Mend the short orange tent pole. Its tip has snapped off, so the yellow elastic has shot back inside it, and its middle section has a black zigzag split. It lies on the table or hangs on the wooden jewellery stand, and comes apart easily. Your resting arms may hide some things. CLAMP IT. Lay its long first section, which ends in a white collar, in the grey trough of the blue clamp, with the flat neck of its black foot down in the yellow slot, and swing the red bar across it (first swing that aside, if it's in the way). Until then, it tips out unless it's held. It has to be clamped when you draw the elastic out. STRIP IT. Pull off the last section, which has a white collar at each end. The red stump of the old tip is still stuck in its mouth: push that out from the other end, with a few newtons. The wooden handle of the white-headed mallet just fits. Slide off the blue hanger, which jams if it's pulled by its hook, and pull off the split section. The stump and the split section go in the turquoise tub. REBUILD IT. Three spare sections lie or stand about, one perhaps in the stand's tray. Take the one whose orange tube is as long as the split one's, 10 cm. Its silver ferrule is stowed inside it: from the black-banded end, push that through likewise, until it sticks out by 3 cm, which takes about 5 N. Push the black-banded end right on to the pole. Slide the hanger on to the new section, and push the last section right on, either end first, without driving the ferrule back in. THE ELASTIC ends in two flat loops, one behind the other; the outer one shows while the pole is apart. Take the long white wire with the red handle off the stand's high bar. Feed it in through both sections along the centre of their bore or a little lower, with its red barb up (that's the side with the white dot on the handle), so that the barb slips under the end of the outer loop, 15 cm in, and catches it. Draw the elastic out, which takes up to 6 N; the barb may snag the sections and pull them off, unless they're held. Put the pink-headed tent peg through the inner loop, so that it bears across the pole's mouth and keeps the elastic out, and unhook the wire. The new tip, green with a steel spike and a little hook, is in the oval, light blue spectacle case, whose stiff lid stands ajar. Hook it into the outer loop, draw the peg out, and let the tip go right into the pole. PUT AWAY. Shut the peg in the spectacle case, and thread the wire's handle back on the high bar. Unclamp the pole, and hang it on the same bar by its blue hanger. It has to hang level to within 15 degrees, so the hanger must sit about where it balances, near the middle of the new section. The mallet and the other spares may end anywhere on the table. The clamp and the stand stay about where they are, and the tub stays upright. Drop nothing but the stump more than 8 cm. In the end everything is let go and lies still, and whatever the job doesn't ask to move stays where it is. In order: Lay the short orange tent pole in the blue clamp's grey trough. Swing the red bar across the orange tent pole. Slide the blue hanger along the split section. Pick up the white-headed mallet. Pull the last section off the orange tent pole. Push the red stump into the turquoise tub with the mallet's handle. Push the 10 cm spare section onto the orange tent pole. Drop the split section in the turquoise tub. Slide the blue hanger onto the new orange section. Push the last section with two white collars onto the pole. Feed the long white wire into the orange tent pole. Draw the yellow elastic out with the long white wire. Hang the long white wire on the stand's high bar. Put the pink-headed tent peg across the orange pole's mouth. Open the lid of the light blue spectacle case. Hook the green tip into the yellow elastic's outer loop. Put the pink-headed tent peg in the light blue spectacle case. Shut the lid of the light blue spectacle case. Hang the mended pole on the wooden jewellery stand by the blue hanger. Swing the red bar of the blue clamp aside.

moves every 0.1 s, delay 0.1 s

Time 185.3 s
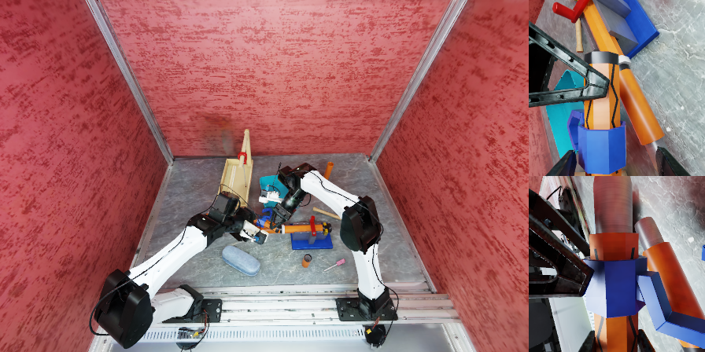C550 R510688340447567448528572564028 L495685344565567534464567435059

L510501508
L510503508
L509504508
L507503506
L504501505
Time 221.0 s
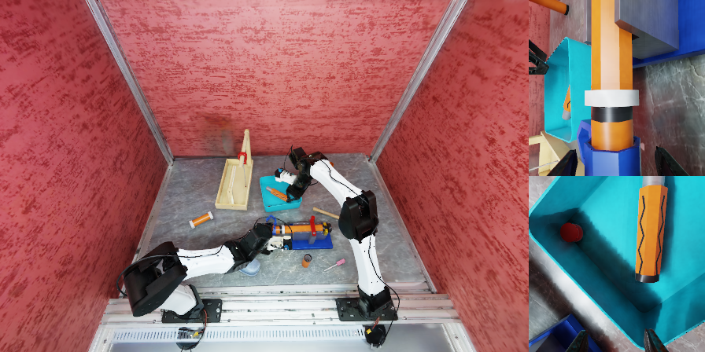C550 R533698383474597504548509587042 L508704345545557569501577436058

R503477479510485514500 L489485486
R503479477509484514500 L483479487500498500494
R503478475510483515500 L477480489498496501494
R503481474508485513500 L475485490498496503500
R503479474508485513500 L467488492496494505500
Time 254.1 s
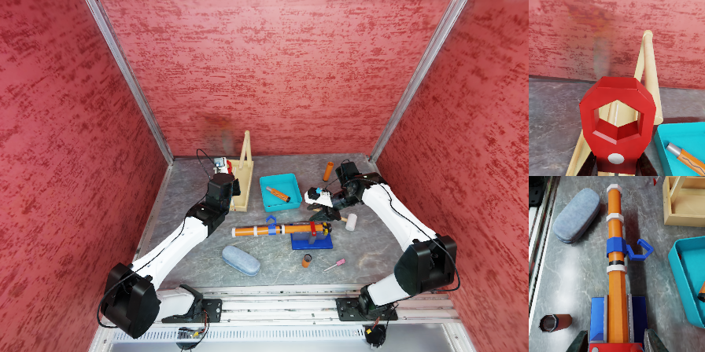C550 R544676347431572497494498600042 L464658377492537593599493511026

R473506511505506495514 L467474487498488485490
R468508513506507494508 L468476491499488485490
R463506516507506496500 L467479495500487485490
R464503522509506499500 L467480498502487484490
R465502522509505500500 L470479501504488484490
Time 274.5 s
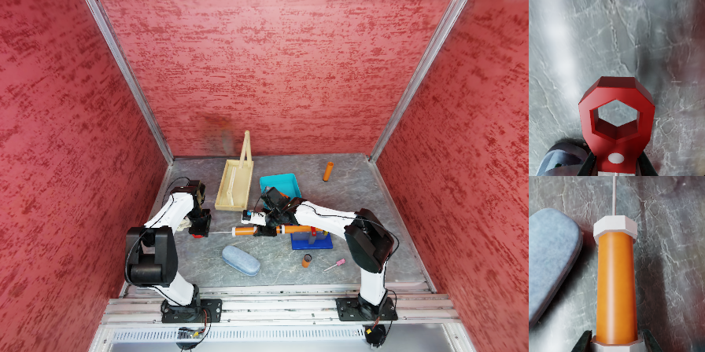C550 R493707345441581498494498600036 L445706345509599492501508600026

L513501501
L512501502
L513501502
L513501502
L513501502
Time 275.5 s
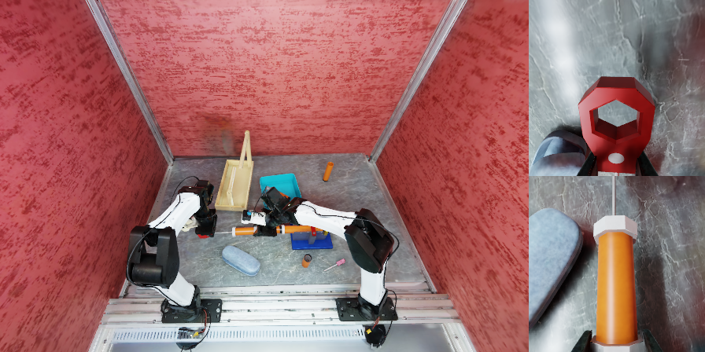C550 R493707345441581498494499600036 L451705344508599492501508600026

L514503503
L514503503
L514503503
L513504503
L514504504
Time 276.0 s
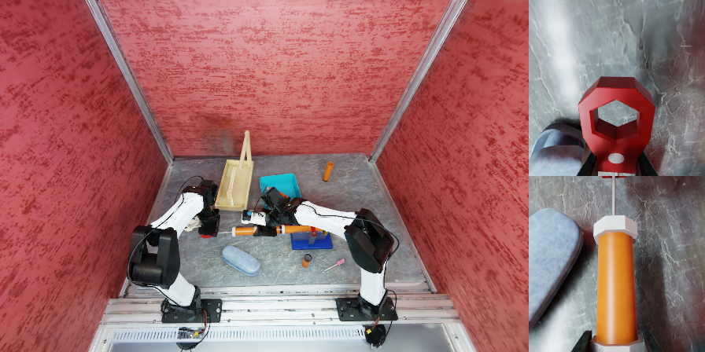C550 R493707345441581498494498600036 L454705344508599492500508600026

L514504504
L513504504
L514505504
L515505503
L514505504
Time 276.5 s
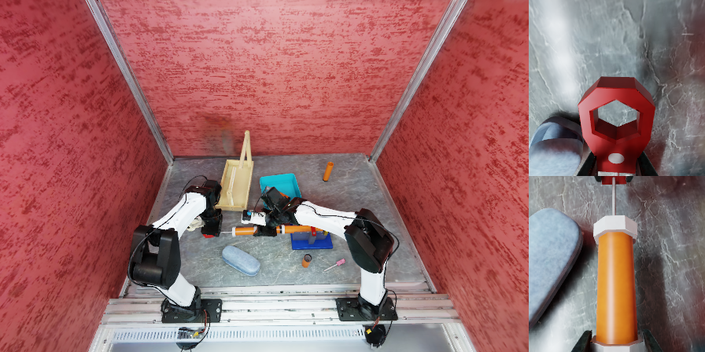C550 R493707345441581498494498600036 L456705344508599493500507600026

L515506504
L515506504
L514506504
L514507504
L515508503
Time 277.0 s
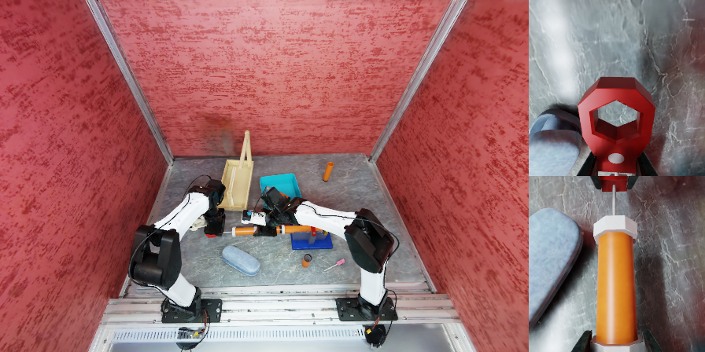C550 R493707345441581498494498600036 L459704345507600493500507600026

L517507503
L517507504
L514509504
L514509503
L500500500500500500490
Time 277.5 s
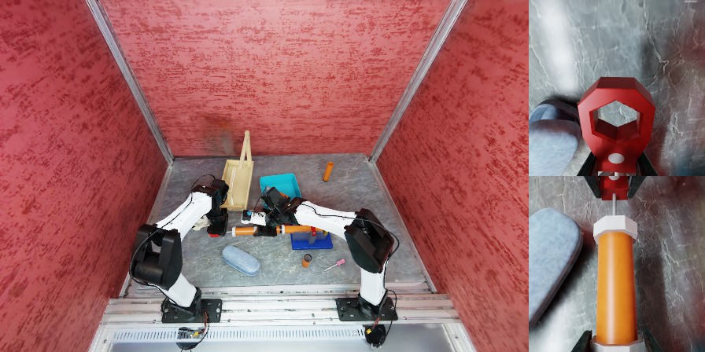C550 R493707345441581498494498600036 L462704345508599494501506600026

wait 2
L502501501
L502501501
L500503502
L498505503
L497507504
L496510503499501499490
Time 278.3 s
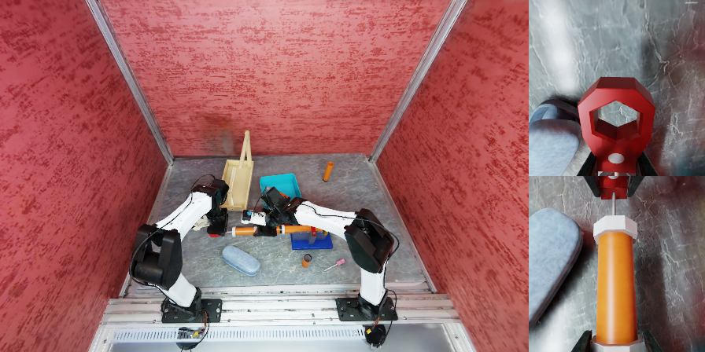C550 R493707345441581498494498600036 L461704345508599494501506600026

L496513503
L497515502
L498514501
L499514500
L499513500
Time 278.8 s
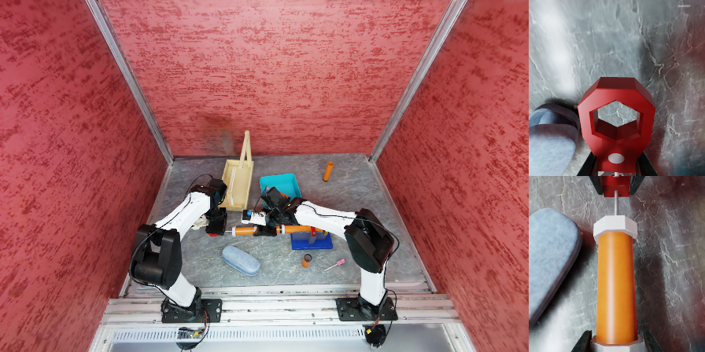C550 R493707346441581498495498600036 L461704345509599495502505600026

L499513499
L499513499
L499513499
L498512499
L497509499
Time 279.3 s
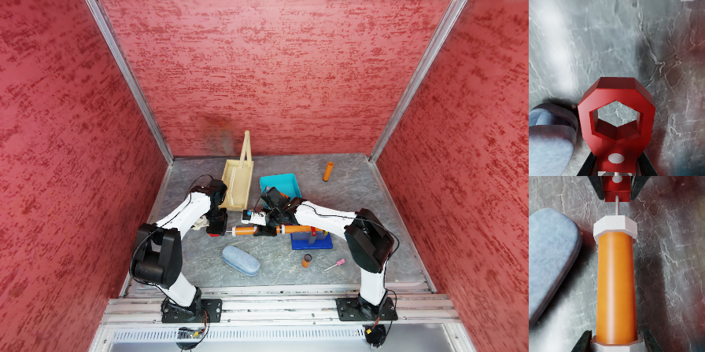C550 R493707346441581498495498600036 L461706346511599493502506600026

L496505499
L497502499
L497502499
L497501499
L497501499
L497501499
L497501499
L497501499
L497501499
L497501499
L497501499
L497501500
L497501500
L497501500
L498501499
L498501499
L498501499
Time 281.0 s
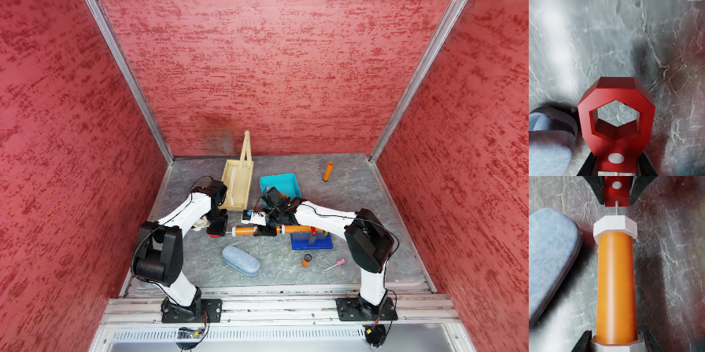C550 R493707346441581498495498600036 L461707346510599493502507600026

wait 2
L501501499
L504501499
L507501499
L509500499
L512499500
L514499500500501497490
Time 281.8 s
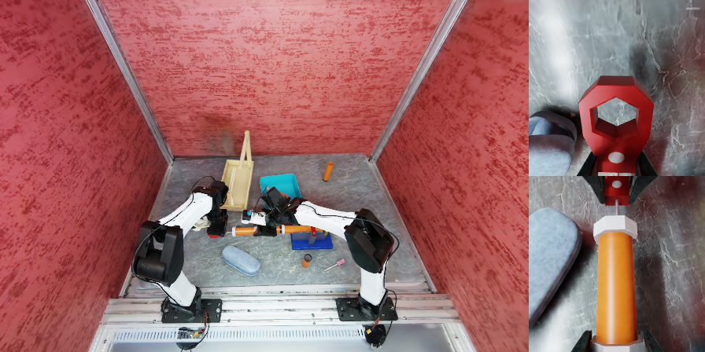C550 R493707346441581498495498600036 L460708345506600493501507600026

L517498500500501496490
L519498500499501495490
L521498500499501494490
L500500500500500500490
L500500500500500500490
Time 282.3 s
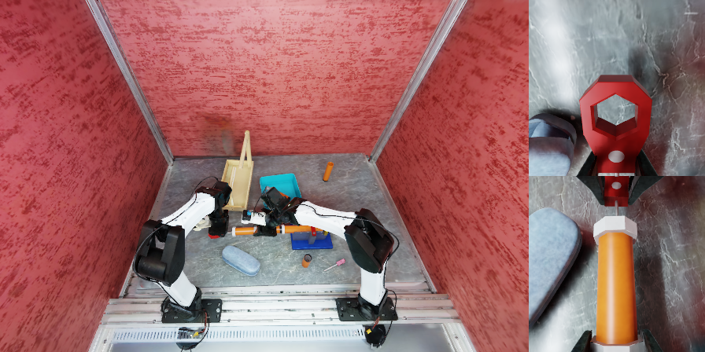C550 R493707345441581498495498600036 L461708345502600493500507600026

hold
L503499499
L503498499
L504497499
L504496499
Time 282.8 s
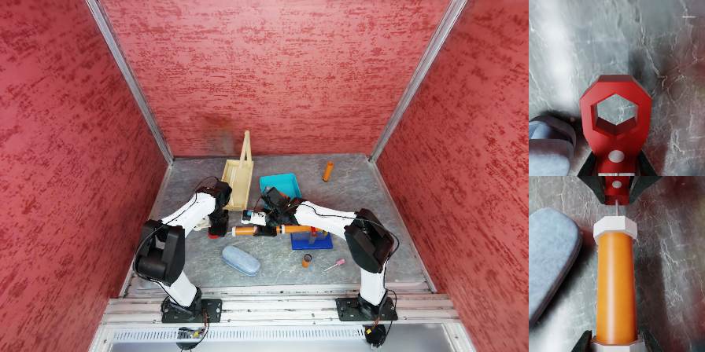C550 R493707345441581498495498600036 L460708345500600494500506600026

L505495499
L505495499
L505495499500500498514
L504495499500500498505
L505495499
L509495499500501495500
L510495501500501494500
L509495501500501494500
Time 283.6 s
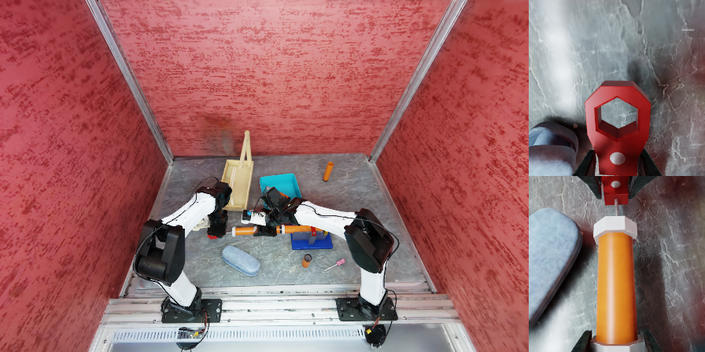C550 R493707345441581498495498600036 L459708345498600493499507600030

L509495502501501495500
L510496504501502491500
L511497504502502488500
L509498505502502489500
L506498506503502489500
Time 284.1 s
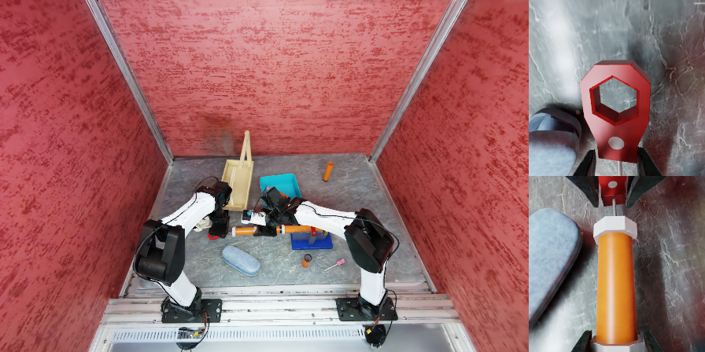C550 R493707345441581498494498600036 L462707344507599491502509600030

L503498505503501489500
L502499504503501488500
L502500503503500487500
L502500502503501487500
L502500502504501487500
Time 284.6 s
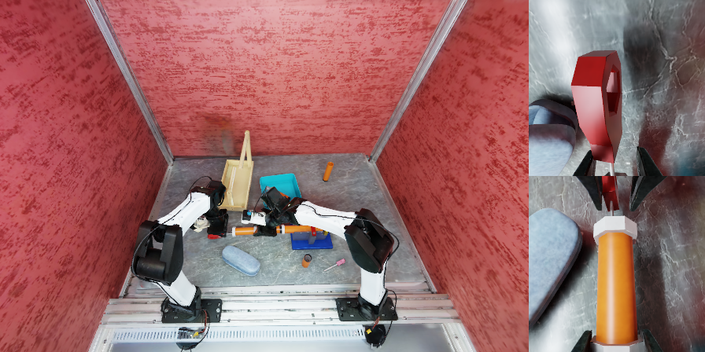C550 R493707345441581498494498600036 L462707345520598491502509600030

L501500502504500488500
L500500502504500490500
L497500502503499493500
L496501502503499496500
L496500501503499497500
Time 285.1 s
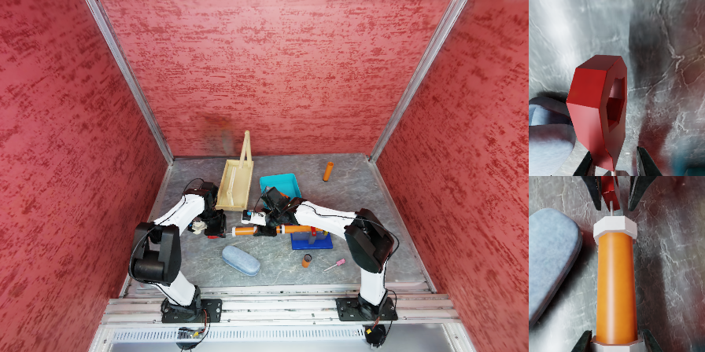C550 R493707345441581498494498600036 L462708345529595492501509600030

L498500501503500498500
L498499502503500498500
L499499502503500499500
L498499502503500499500
L498500502
L498500502
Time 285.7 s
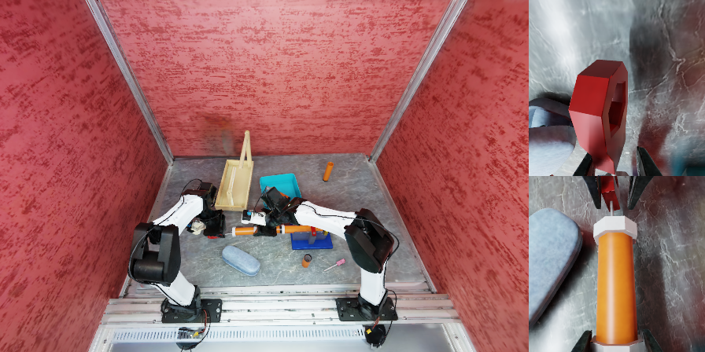C550 R493707345441581498494498600036 L461708345531595493501508600030

hold
hold
hold
hold
hold
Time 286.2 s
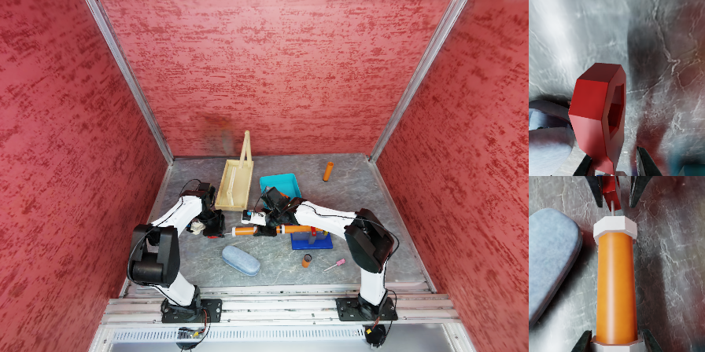C550 R493707345441581498494498600036 L461708345531595494501506600030

hold
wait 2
L500500500500500500470
L500500500500500500470
L500500499500500500486
L501500498499500500486
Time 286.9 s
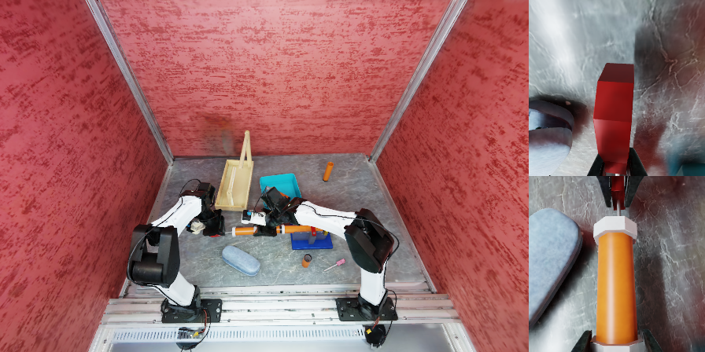C550 R493707345441581498494498600036 L461708346531595495501505600015

L500500498499500500486
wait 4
L498497497500501502490
L495495495502502503490
L487493495503502504490
L480493494503502504490
L475496495502502502490
L473499494500503502490
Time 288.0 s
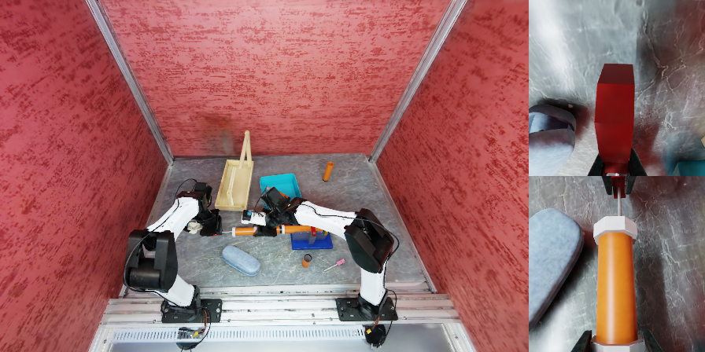C550 R493707345441580497494499600036 L456706345529596499500501600014

L472501494499504501490
L471502495499504501490
L469502496499504501490
L468503496499505501490
L467503498499505501490
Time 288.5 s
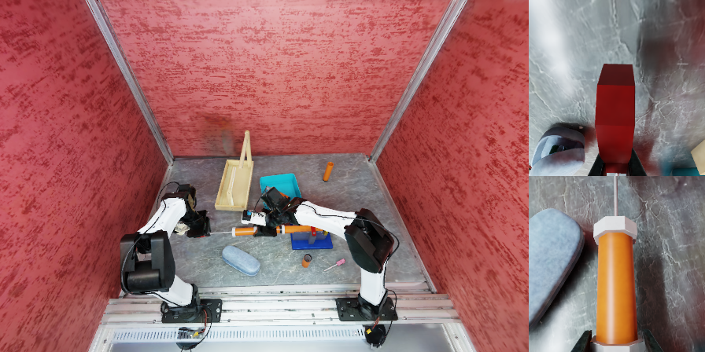C550 R493707345441580497494499600036 L444706344529596499499501600014

L467504499499505501490
L467503500499504501490
L470502501499504501490
L476502501499504502490
L480502501499504502490
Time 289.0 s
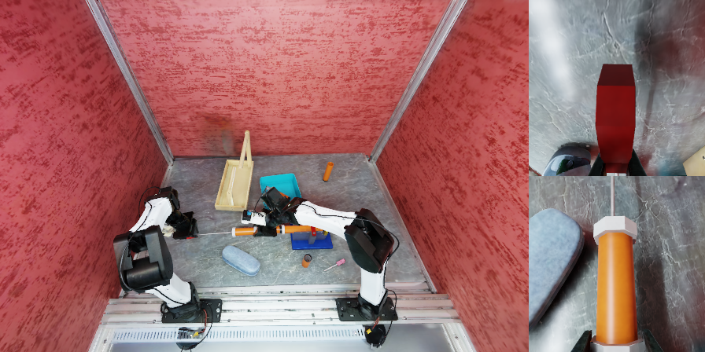C550 R493707345441580497494499600036 L432707343529596499499501600014

L482502501498503501490
L483502500498502501490
L485502501
L489502502
L489502504
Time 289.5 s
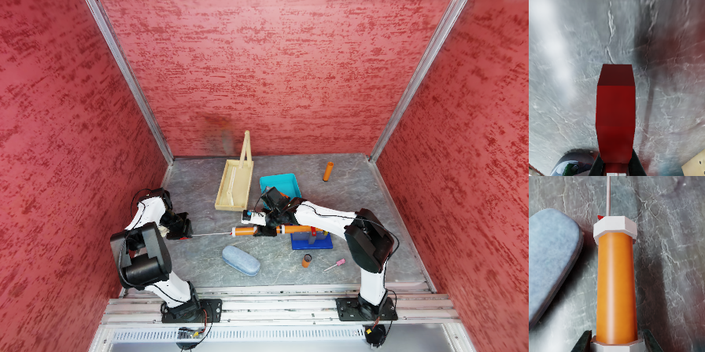C550 R493707345441581498494499600036 L428707342530595499501501600014

L488502504499500502490
L486502504
L486502504499498502490
L489502504
L492502504
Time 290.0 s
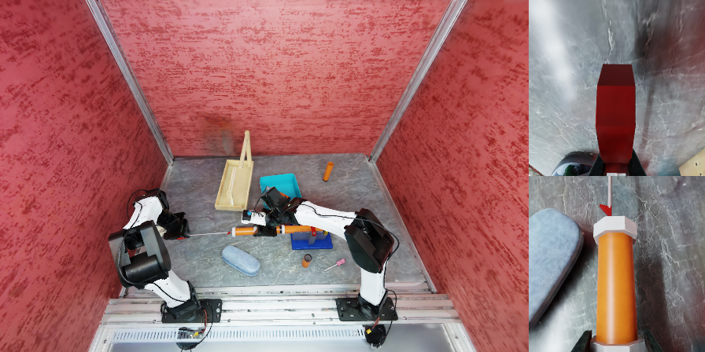C550 R493707345441581498494499600036 L425707343530595499499501600014

L494502504
L494502504
L494502504
L494502504
L495502504
L496501502
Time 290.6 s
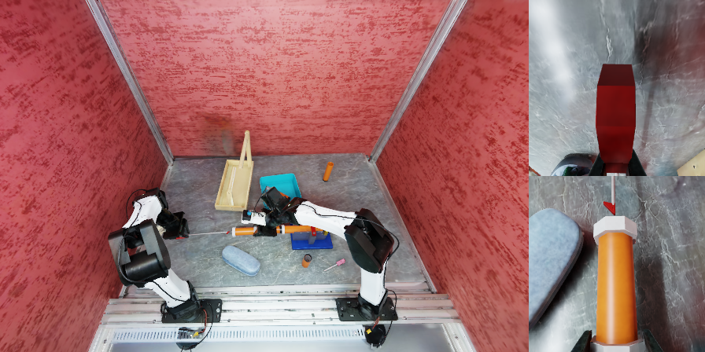C550 R493707345441581498494499600036 L424707343529596498499502600014

L498500501
hold
hold
hold
L502501498496496499490
L504501495492492498490
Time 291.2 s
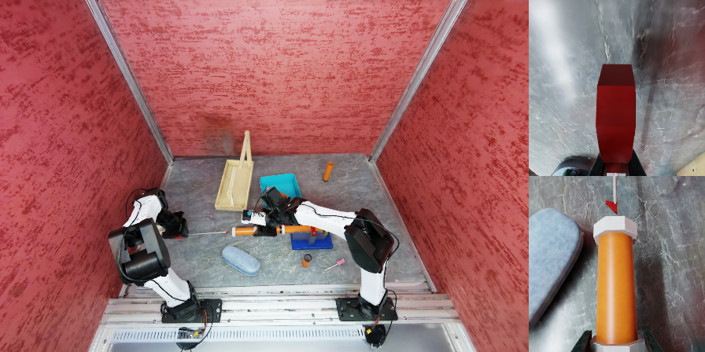C550 R493707345441581498494499600036 L423707344528596498499502600014

L504502493488488497490
L504502490486485497490
L504502490484483497490
L504503491483481496490
L503503492482480496490
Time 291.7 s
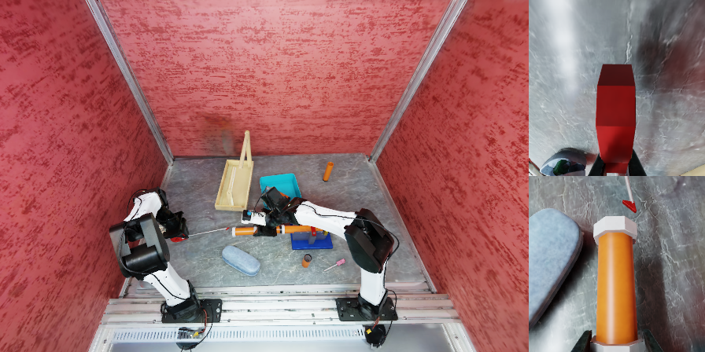C550 R493707345441581498494499600036 L424708343532594489484517597014

L503504492481480496490
L504503491481480496490
L505502491481480495490
L505502491481479495490
L506503492481479495490
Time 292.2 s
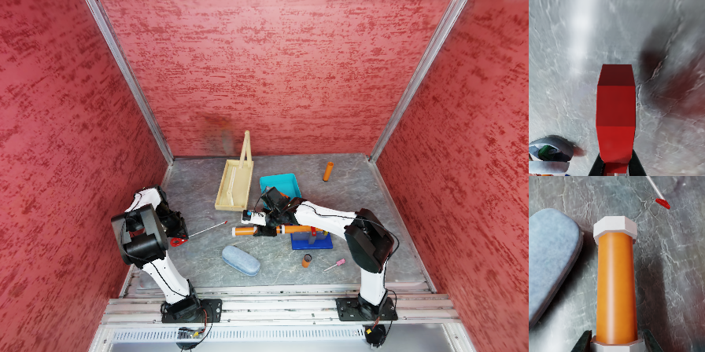C550 R493707345441581498494499600036 L422711343538590479465536587014

L506505493482480495490
L507506495483482494490
L505508496487486495490
L505509497491490496490
L506508495494494496490
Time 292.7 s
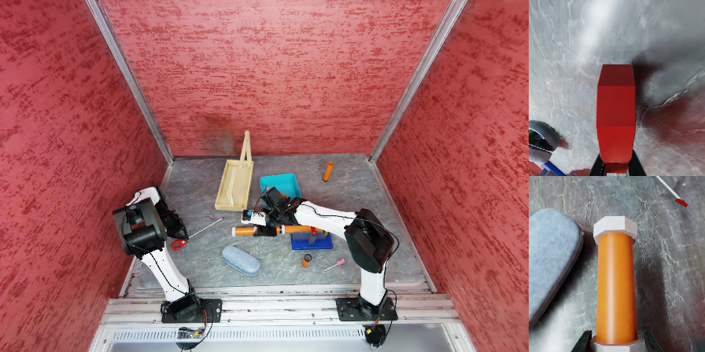C550 R493707345441581498494499600036 L421715344545585473452549573014

L507507494496497496490
L506505495497497496490
L506504495497498497490
L507504495497498497490
L507504495497498497490
L507504495497498497514
L507504495497498497509
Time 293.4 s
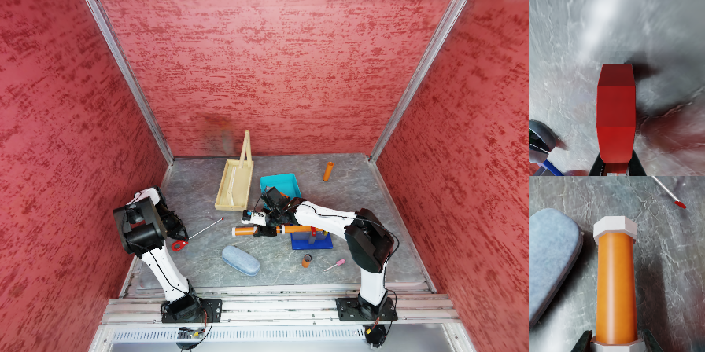C550 R493707345441581498494499600036 L421716344546584472452550572014

L507504495497498497507
L505502496498498498500
L502499498
L501498500
hold
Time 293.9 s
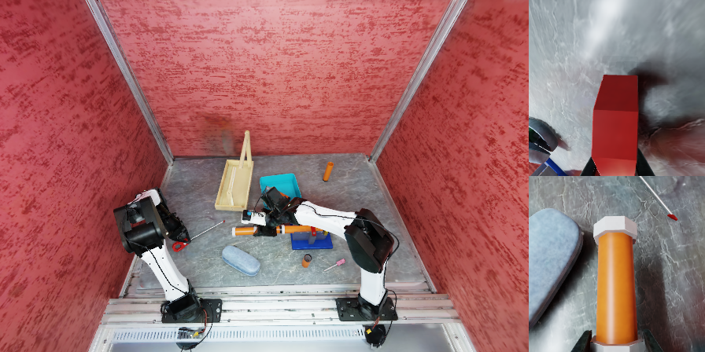C550 R493707345441581498494499600036 L423717342549582471452553570022

L496492502
L493487504502500501500
L490481506504501502500
L488477506505501503500
L489478502508501506526
